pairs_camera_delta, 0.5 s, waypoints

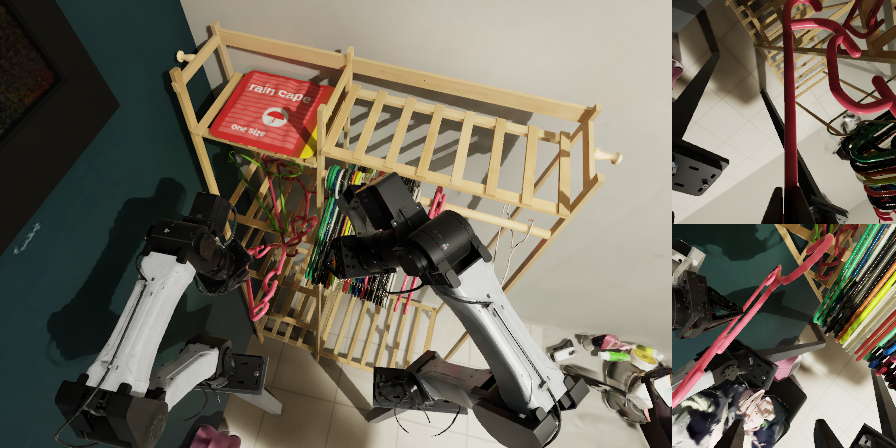R 4 67 641, -55 22 80, 82 -1 57, 43. L -195 113 780, 23 37 90, 74 -67 8, 8. Camera 921, 1 -51 -86

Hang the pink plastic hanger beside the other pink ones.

R: position x=-48 y=+14 z=-27 rotation rx=-13.7 ry=-7.5 rz=+2.6 grip=+1 | L: position x=+10 y=+44 z=-27 rotation rx=-9.5 ry=+4.5 rz=+3.8 grip=-8
